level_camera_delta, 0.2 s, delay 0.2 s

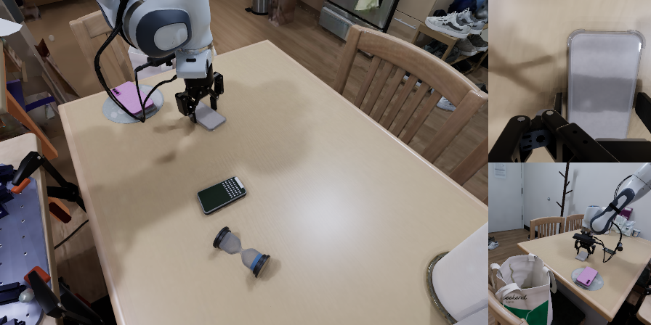R -117 525 600, -1 100 0, 69 1 72, 74. Camera 533, 0 78 63, 100 1 0

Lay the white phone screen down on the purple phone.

R500500500500500500448
